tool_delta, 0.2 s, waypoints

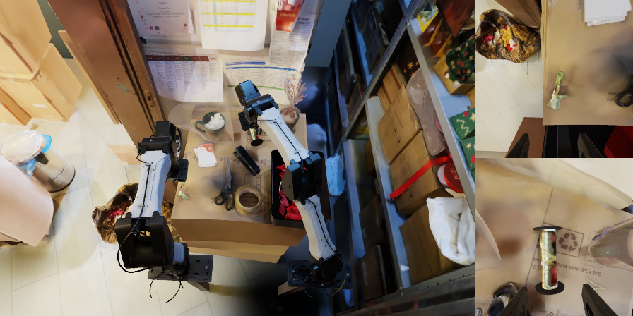R 68 840 635, 6 88 48, 96 -18 22, 50. L -204 833 396, -3 99 14, 100 4 -4, 46. Camera 979, 0 87 49, 100 -1 0

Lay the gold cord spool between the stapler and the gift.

done
